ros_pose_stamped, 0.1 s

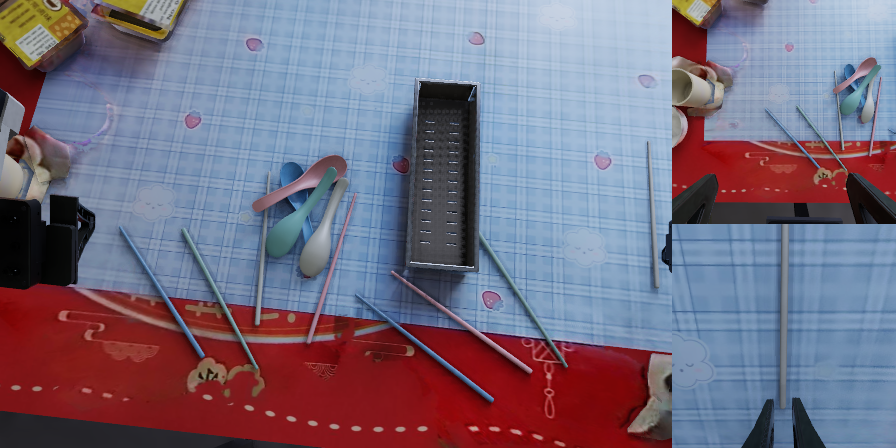R 379 -425 49, 15 0 -99, 2 -100 0, 15. L 270 279 306, 47 1 -88, 0 -100 -2, 92. Camera 153 -3 754, 30 4 -95, 11 -99 -1
right_pose: {position: {x: 0.3791, y: -0.4248, z: 0.0487}, orientation: {x: 0.997, y: 0.009, z: 0.076, w: 0.000}}
right_gripper: {position: 0.0151}
left_pose: {position: {x: 0.2698, y: 0.2786, z: 0.3062}, orientation: {x: -0.970, y: 0.002, z: -0.244, w: 0.008}}
left_gripper: {position: 0.0922}

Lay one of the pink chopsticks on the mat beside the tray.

right_pose: {position: {x: 0.3702, y: -0.4038, z: 0.1001}, orientation: {x: 0.993, y: 0.051, z: 0.106, w: -0.004}}
right_gripper: {position: 0.0158}
